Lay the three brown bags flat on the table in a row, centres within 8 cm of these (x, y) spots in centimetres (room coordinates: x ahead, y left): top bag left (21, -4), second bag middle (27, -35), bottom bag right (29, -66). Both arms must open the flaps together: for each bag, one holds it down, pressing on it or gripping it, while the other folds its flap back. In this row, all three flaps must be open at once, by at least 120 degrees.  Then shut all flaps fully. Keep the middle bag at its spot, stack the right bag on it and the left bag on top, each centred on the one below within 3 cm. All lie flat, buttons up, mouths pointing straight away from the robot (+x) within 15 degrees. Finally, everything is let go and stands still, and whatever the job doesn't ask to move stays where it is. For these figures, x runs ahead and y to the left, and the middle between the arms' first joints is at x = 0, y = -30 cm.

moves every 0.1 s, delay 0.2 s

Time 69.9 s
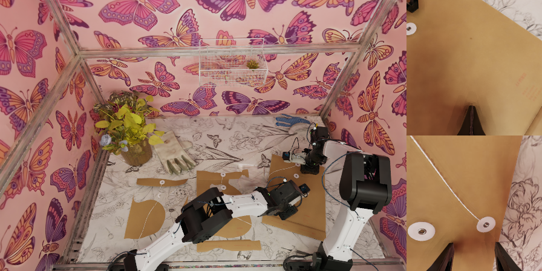C551 R610722382505597523527476593049 L583723339559576526540501408000

R502501499 L496512498499500503500
R502501499 L496512498499500503500
R502501499 L496512499499500503500
R502501499 L496512499499500503500
R502501499 L496512499499500503500
L495512499499500503500
R501503499 L495513498499500503500
R500505499 L495512498498500503500
R500505499 L495513498498500504500
R500505498 L495513498498500504500
R500505498 L495512497498500504500
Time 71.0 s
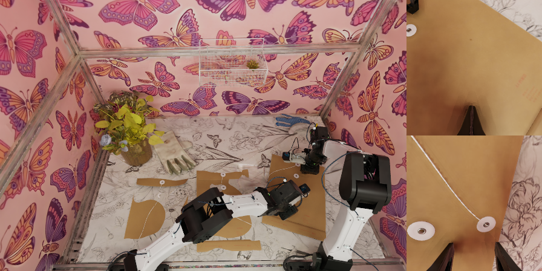C551 R610722382506597523527476593049 L584722339560576526539501408000

R500505498 L495512497498500504500
R500505498 L494512498498500504500
R500505498 L494512498498500504500
R500505498 L494512498498500504500
R500505498 L495512497498500504500
R500505498 L495512497498500504500
R500505498 L495512497498500504500
R500505498 L494512497498500504500
R500505498 L494512497498500504500
R500505498 L494512497498500504500
R501504503499502500500 L494514497498500504500
R503503508499504500500 L494515498498500504500
R504504512499503500500 L494515498498500504500
R506504516501503500500 L494515497498500504500
R507503520503503499500 L494515497498500504500
R508503525504503499500 L494515497498500504500
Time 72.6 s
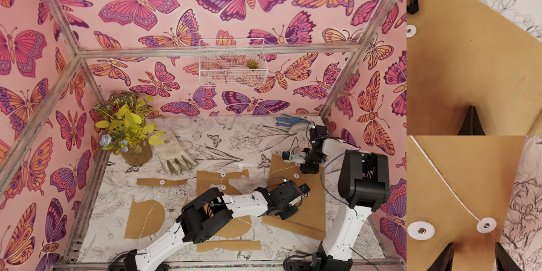C551 R610722382506598519527480594050 L584723339560576526539501408000

R509502529506503499500 L494515497498500504500
R511502532508503499500 L494515497498500504500
R511500533510503498500 L494515497498500504500
R511498534512503498500 L494515498498500504500
R511495534513503498500 L494515497498500504500
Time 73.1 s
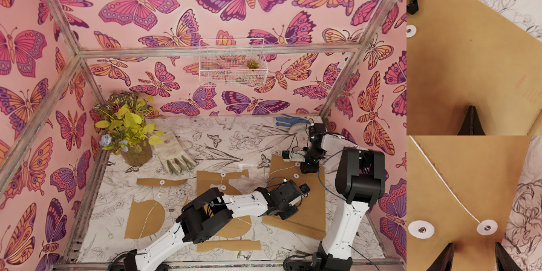C551 R610723382504599511527488596050 L584723339560576526539501408000

R511492534514503498500 L494515497498500504500
R511488534514503497500 L494515497498500504500
R511485534514503497500 L494515497498500504500
R510481533514503498500 L494515497498500504500
R507478528513502499500 L494515497498500504500
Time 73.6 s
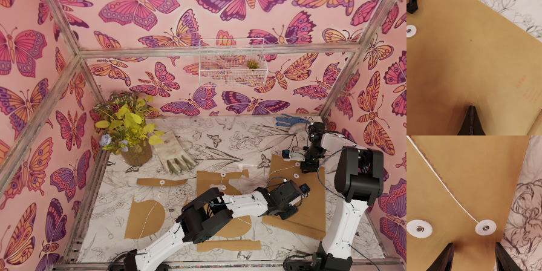C551 R611723383505599510527489596050 L584723339560576526539501408000

R504474522511502501500 L494515498498500504500
R502469521510502502500 L493515497498500504500
R502464521510502502500 L493515497498500504500
R501461520510502502500 L493515496498500505500
R499461516510501502500 L492515496498500505500
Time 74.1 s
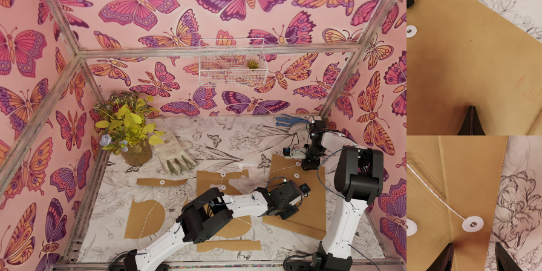C551 R613721386508599513528485595050 L584722339561575527539501408000

R498460513511501502500 L492515496498500505500
R495464504511501502500 L492515497498500505500
R493465497511501502500 L492515497498500505500
R491468494510501503500 L492515497498500505500
R491474496515501501500 L492515497498500505500
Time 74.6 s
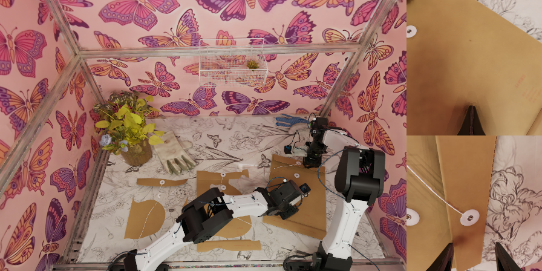C551 R614718386510599514528484595050 L584723339561575527539501408000

R492478500520501500500 L492514496498500505500
R492480502523501499500 L492515496498500505500
R493474513521501500500 L492515496498500505500
R494473523522501500500 L491515497498500505500
R493476525522500501500 L492515497498500505500
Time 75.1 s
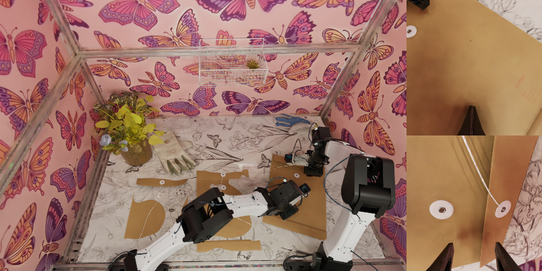C551 R613719377513597519527478594050 L584723339561575527539501408000

R492481518521500501500 L492514497498500505500
R492482517521499501500 L492514496498500505500
R492477520519499501500 L492515496498500505500
R492474522516499502500 L492515497498500505500
R492475522514499503500 L491515496498500505500
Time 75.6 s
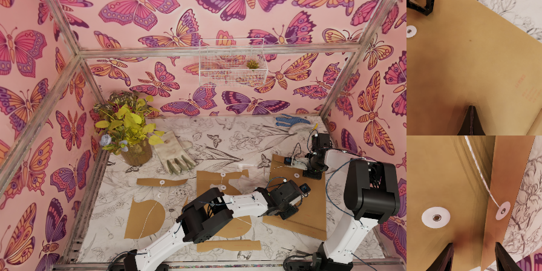C551 R613721377516594531527466590050 L584723339561575527539501408000

R492476519512499503500 L492515497498500505500
R491477516510499503500 L492515496498500505500
R491478513509499504500 L492514497498500505500
R492479512508499503500 L492514497498500505500
R494482510507499503500 L491514497498500505500
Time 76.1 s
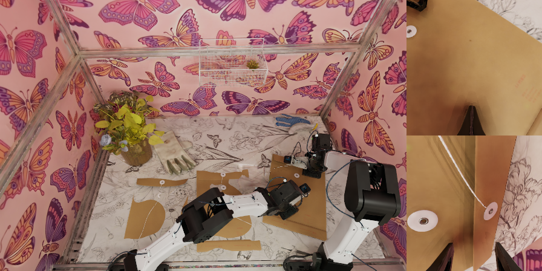C551 R613720380517591537526460588050 L584723339561575527539501408000

R495489507505499503500 L492515496498500505500
R497496504 L492515496498500505500
R498500502 L492515496498500505500
L491515497498500505500
L492514497498500505500
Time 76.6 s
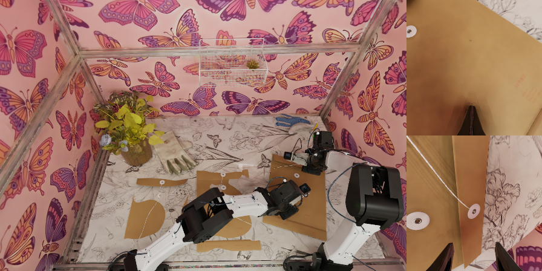C551 R612715383514589543527454585050 L584723339561575527539501408000

L492515497498500505500
L492515496498500505500
R502505501 L492515496498500505500
R502508502 L492515496498500505500
R502511502 L492515497498500505500
R502514501 L492514497498500505500
R502518499 L492515497498500505500
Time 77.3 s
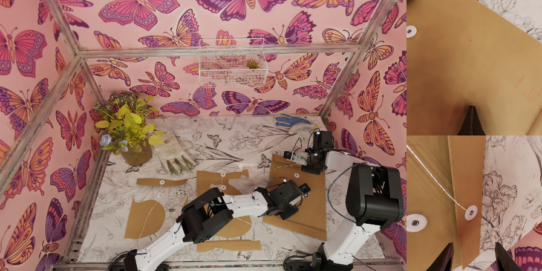C551 R611714384514588545527453584050 L584723339561575527539501408000

R502521498496500500500 L492515496498500505500
R502523497496500500500 L492514496498500505500
R501521496496500500500 L492515496498500505500
R501517496497500500500 L492514497498500505500
R501515495497500500500 L492514497498500505500
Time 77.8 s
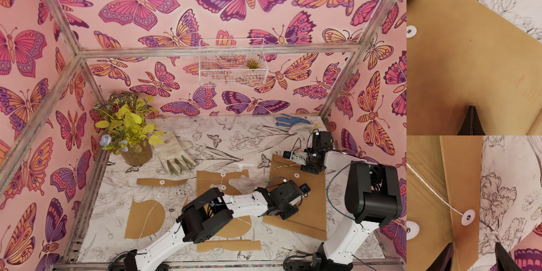C551 R612717385514588546527452584050 L584723339561575527539501408000

R501515494496500500500 L491515497498500505500
R501515492495500500500 L492515496498500505500
R501515492495500500500 L492514496498500505500
R501514492496500500500 L492515496498500505500
R501510493497500500500 L492514497498500505500
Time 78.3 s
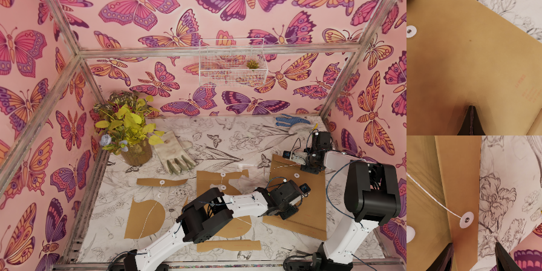C551 R612717386514588546527452583050 L584723339561575527539501408000

R501505496 L491515497498500505500
L492515496498500505500
L492515496498500505500
L492515496498500505500
L491515497498500505500
L492514497498500505500
R502499506 L492514497498500505500
R504499510 L492514496498500505500
R505496514 L492515496498500505500
R505494516 L492515496498500505500
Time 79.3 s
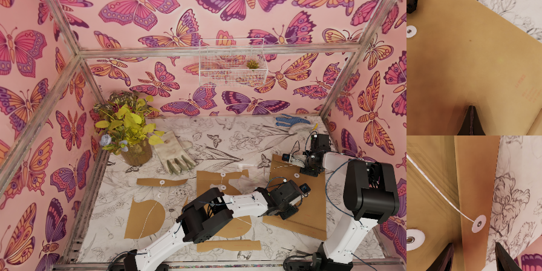C551 R611721384514589543527455585050 L584723339561575527539501408000

R505490514 L492514497498500505500
R504488511 L492514497498500505500
R505486511 L491515497498500505500
R505486511 L492515497498500505500
R505489511 L492515496498500505500
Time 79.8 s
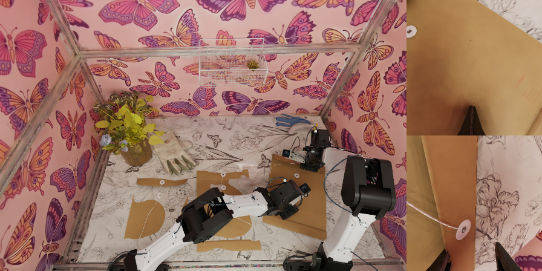C551 R613719389514589544526454585050 L584723339561575527539501408000

R504492511 L492515496498500505500
R504494513 L492514496498500505500
R505496514 L492515496498500505500
R505496514 L491515497498500505500
R505496514 L491515497498500505500
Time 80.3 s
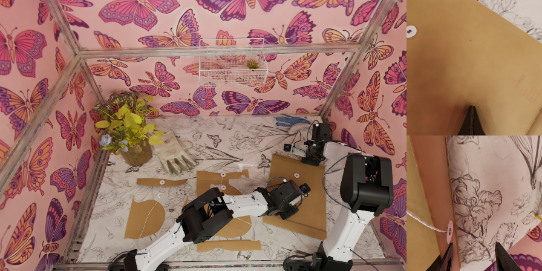C551 R614716395514588544526453584050 L584723339561575527539501408000

R505497514 L492514496498500505500
R505499515 L492514496498500505500
R504498510 L492515496498500505500
R502498506 L491515497498500505500
R501496502 L491500497498500505500
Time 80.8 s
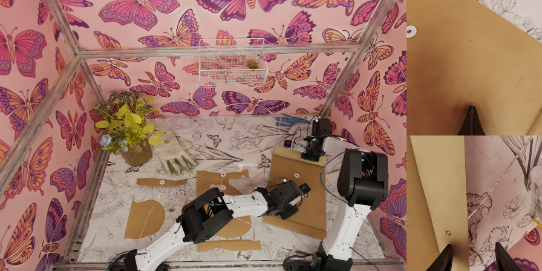C551 R616716400514589544526454585050 L584723339561575527539501408000

R500496502 L492484496498500505500
R500496501 L492472496498500505500
R500496501 L492469496498500505500
R500497501 L494460498
L498452499
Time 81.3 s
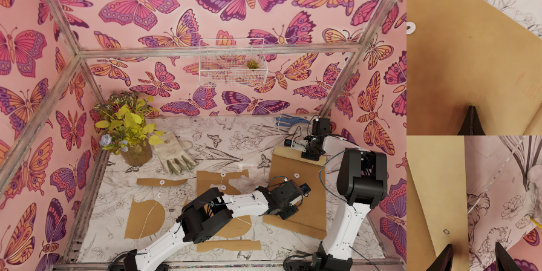C551 R617716401514589544526454585050 L583722339558577525539501408000

L500446500
L504442501502500495500
L507438503503500493500
L510435504504500491500
L512432505505500489500
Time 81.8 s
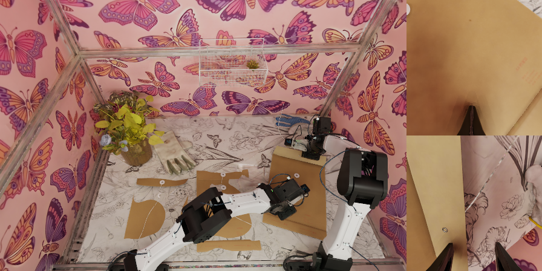C551 R617716401514589543527454585050 L579722337550584522539501408000

L512433505505500489500
L511431505505500489500
L513428506505500488500
L513430505505500488500
L513432505505500487500
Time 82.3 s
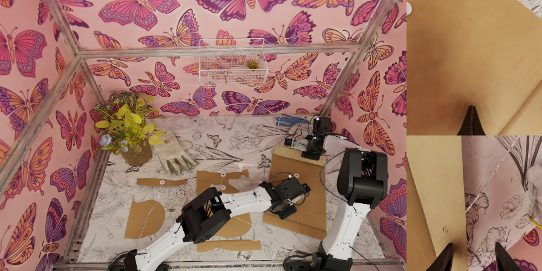C551 R617716401514589543527455585050 L579721337548585521539501408000

L512435504505500488500
L512436505505500487500
L512435505505500487500
L513435505505500487500
L512438504505500488500
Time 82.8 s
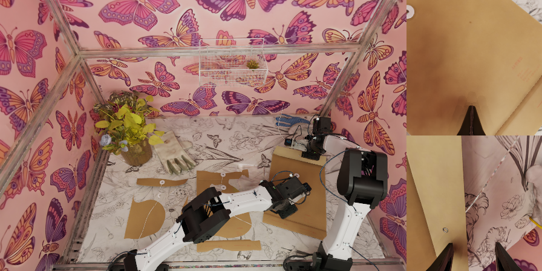C551 R617716401514589543527455585050 L579719337548585521539501408000

L511447504505500489500
L506465503503500493500
L502484501502500497500
hold
L499506500
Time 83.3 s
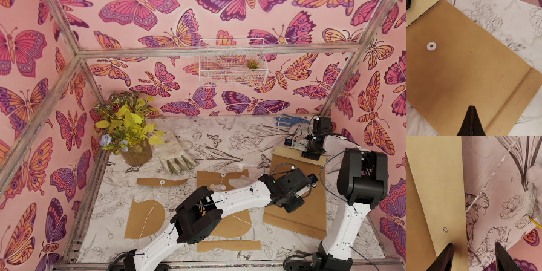C551 R617716401514589543527455585050 L582703338557578525539501408000

L499506501
L499506500
L499506500
L499505500
L499506501
L499506500
L499506500
L499506500
L499505500
L499504500
L499504500
L500503500
L500502500
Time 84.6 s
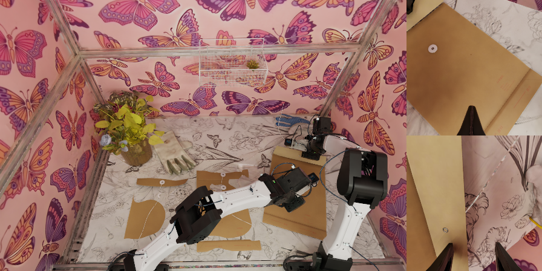C551 R617716401514589543527455585050 L583702338558578525539501408000

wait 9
L486502506500501504540
L472502512500502507540
L460503515500504510536
L465498513500503508511
R500491500 L465484513501504507506
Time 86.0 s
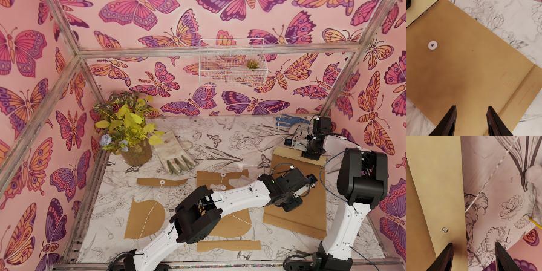C551 R617716401514589543527454585050 L579706339554580524538503407041

R500483500 L467473510502506505500
R500476499 L460472510502507507500
R488476487498500502460 L457476510502507508500
R476477476497500505460 L454480513501506509500
R467476468497501507469 L453485513501506510500
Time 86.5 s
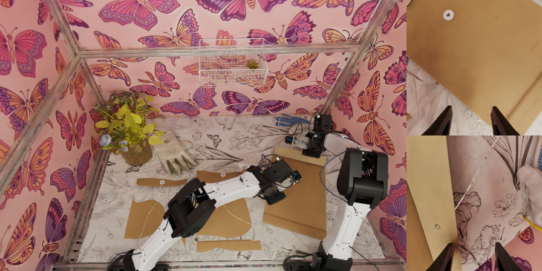C551 R617713402514589544527454585040 L565708347544587523534508406048

R467479471498501507489 L464485506501506507500
R467483468498501508500 L465484505501506507500
R468488463497501509500 L463482506501506508500
R466489457496501509500 L458482509501506509500
R471488466497501508500 L463482508501505507500
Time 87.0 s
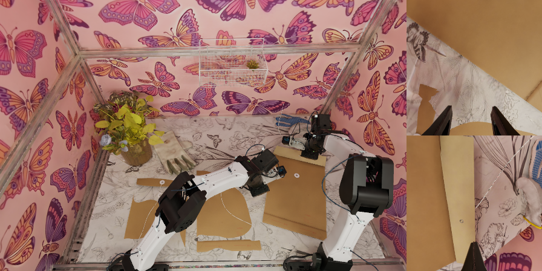C551 R609707394509590542529457585000 L551709353534591522528513405048

R473488465498501508500 L461483509501505508500
R475492460498502509500 L460484508502505508500
R473495451497501510500 L456485509502506510500
R476493461498501508500 L463484507501504508500
R477493462498501509500 L463483509502504508500
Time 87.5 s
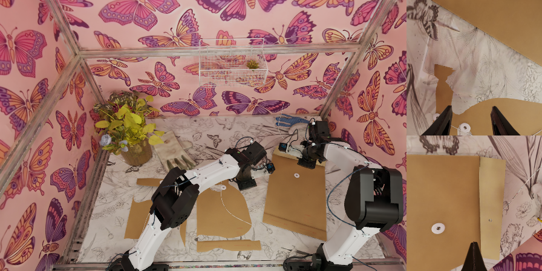C551 R600705382502592540533462586000 L538708359525595521521516403048

R477496459498501509500 L461484508502505509500
R475499451496501510500 L457483510502506510500
R478497460497500508500 L462483507501505508500
R478496461497500509500 L465486505501505508500
R478498457497501509500 L467489503501505509500
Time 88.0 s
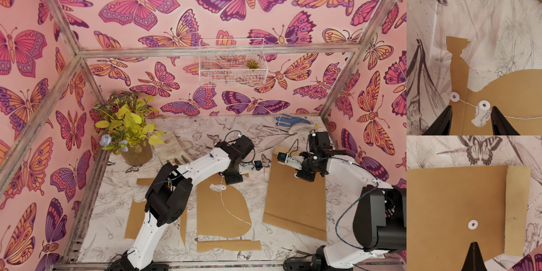C551 R593704368495592538537466587000 L525709365515597521514519403048

R475501449496501510500 L466491503501505510500
R478499458496500509500 L472490501501504509500
R475499462496500509500 L474492501501504508500
R471501462495501509500 L476495500501504509500
R465504455495501510500 L476498500501504509500
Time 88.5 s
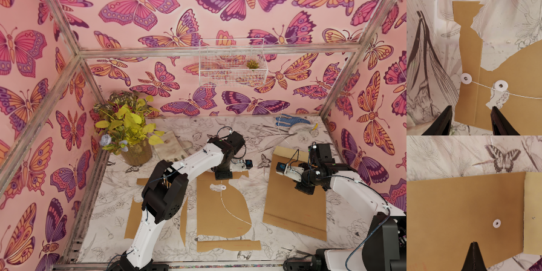C551 R587702355487592538540470587000 L515709369506597522507522403048

R472502462495502509500 L479497499500503508500
R470502469495502509500 L480500499500501506500
R465502473495503509500 L482502499499501504500
R457504471494502510500 L482506498
R467503476495503508500 L486502499
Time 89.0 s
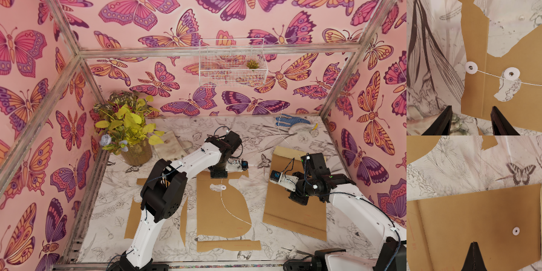C551 R575702345479591536541475588000 L510711371500597524501524403048

R468501482496505508500 L488502500
R465501485496505509500 L491502500
R458501485497504509500 L490504500
R468502489497505507500 L491502499
R468503490497506507500 L493503499
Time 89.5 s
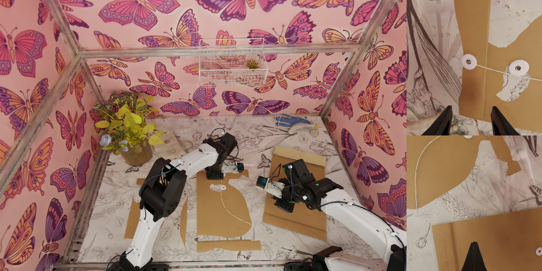C551 R560702338470590531541483589000 L506715372498597523500523403048

R467503492497506507500 L495505498
R459501491498505508500 L496509497
R468500494499505507500 L496507496
R467497496500506508500 L496504496
R463495498501506509500 L495502496
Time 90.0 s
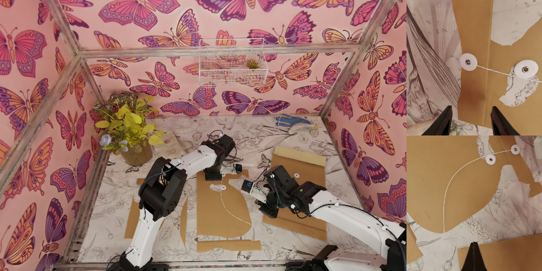C551 R545704333463589527543491590000 L505718372498597524500524403048

R456495496500505509500 L495502496
R464493499501505508500 L495502495
R464496499501505509500 L495501495
R463500497501505510500 L496500497
R461503495501504510500 L497498498
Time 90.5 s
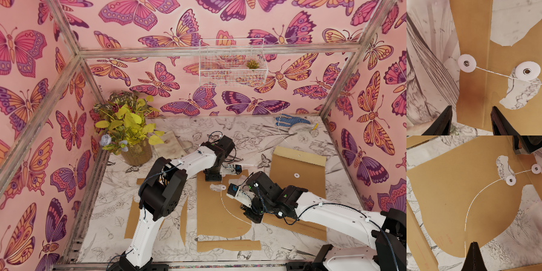C551 R531705329458587525545496589000 L505719372498597524500524403048

R464507495501504508500 L498497499
R467510496502505507500 L499497499
R473513496502504505500 L500497499
R477514496503504504500 L500497499
R482514497503504504500 L500497500
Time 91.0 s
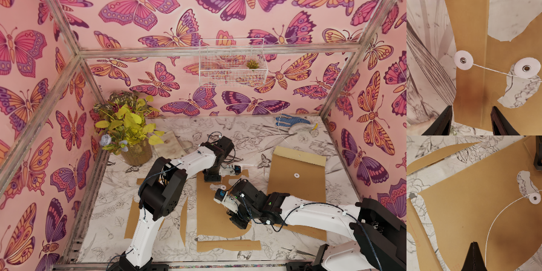C551 R518711325453585523545501589000 L504719371497597522500523403048

R486515496503504503500 L501497500
R493517498502503503500 L501500501
R497517499502503502500 L501503501
R499515501502503502500 L501506501
R499510501502502502500 L501506501
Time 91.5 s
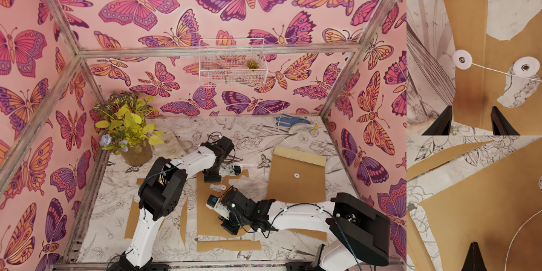C551 R512718323452584524547501588000 L504719371497597522500522402049

R499507501502502502500 L502506502
R499507500502501502500 L503506503
R499508500 L503507503
R500510499 L503508503
R500510499 L502509502
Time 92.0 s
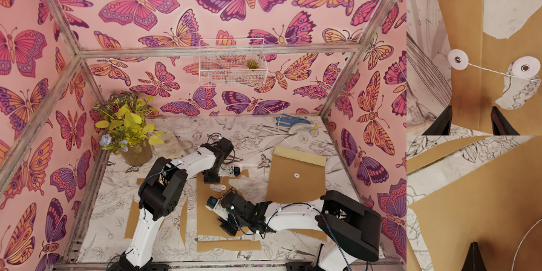C551 R511722324451583525547501588000 L503721371497598522500522402049

R501507499 L502508502
R503507498 L502507502
R506507496 L502506502
R507507496 L502506502
R507507495 L502506502
